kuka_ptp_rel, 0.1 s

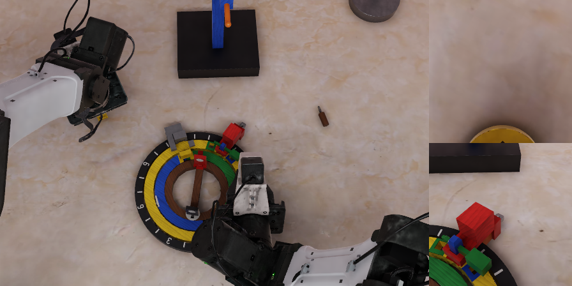R joints 67 105 33 27 57 40, 261 -54 57, 92 2 -39, 2 -100 1, 25. L joints -19 117 73 -27 -17 -42, 425 215 14, 38 18 -91, 45 -89 1, 45. Camera -6 -1 845, 39 0 -92, 0 -100 0

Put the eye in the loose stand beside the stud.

R: GRIP(24.8)
L: PTP_REL {A1 -0.09, A2 -1.38, A3 1.29, A4 -2.46, A5 0.17, A6 0.32}
L: GRIP(34.2)
